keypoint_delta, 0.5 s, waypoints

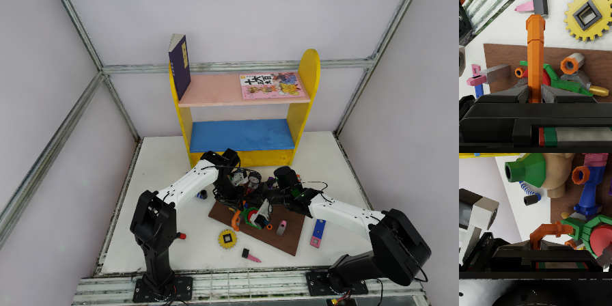R 55 728 384, -85 50 17, 44 85 -27, 14. L 25 728 350, 45 86 -26, -77 51 38, 13. Camera 877, -1 76 65, 100 2 0

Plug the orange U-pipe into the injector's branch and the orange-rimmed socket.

R500500500494488504506512496 L499501499508495496491506504
